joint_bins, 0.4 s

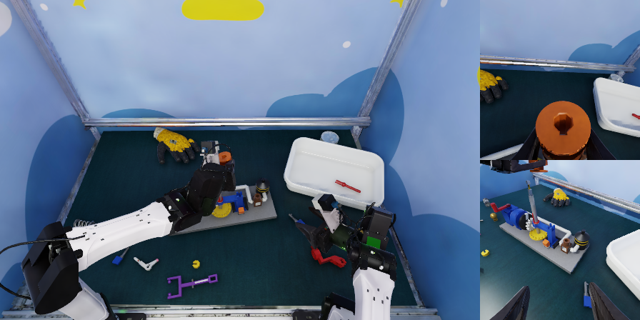R joints -22 43 33 -37 -58 -42, 230 -246 198, 66 65 -38, 70 -71 0, 59. L joints -51 94 71 2 -34 -26, 377 -18 256, 92 -25 -30, -19 -96 21, 44. Camera -125 -58 883, 64 -1 -77, -1 -100 0

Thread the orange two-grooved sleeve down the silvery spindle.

128 128 128 128 128 128 158 119 126 109 147 106 151 0
